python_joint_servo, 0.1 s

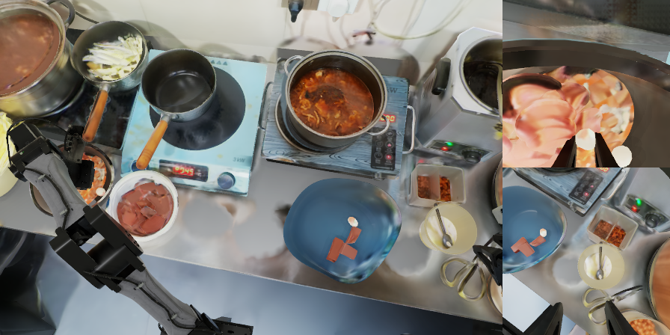R joints -31 76 81 -79 -30 -60, 267 -286 254, 47 31 -83, 55 -83 0, 44. L joints 52 133 115 -64 8 45, 312 599 58, 17 2 -99, 11 -99 -1, 19. Camera 89 139 1018, 32 5 -95, 17 -99 0
right.servo_j([-0.541, 1.320, 1.416, -1.371, -0.522, -1.040])
right.gripper.move(0.044)
left.servo_j([0.907, 2.317, 2.008, -1.123, 0.134, 0.782])
left.gripper.move(0.019)

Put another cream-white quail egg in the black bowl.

left.servo_j([0.923, 2.298, 2.001, -1.099, 0.186, 0.781])
left.gripper.move(0.017)
